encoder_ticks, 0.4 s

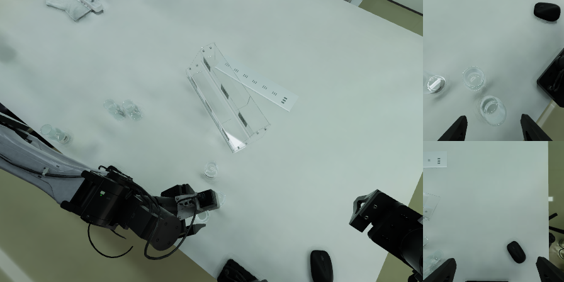R joints -12 77 98 -85 -5 -11, 271 -269 304, 44 1 -90, 0 -100 -1, 92. L joints -81 46 35 -41 -15 -35, 86 9 133, 36 -53 -77, -68 -71 17, 63. Camera 104 -17 698, 25 18 -95, 58 -81 0
1910,2919,3161,1080,1989,1926,92,1125,2566,2444,1577,1873,1646,63

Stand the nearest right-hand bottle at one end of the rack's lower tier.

1910,2919,3161,1080,1989,1926,92,1086,2627,2416,1674,1841,1610,62
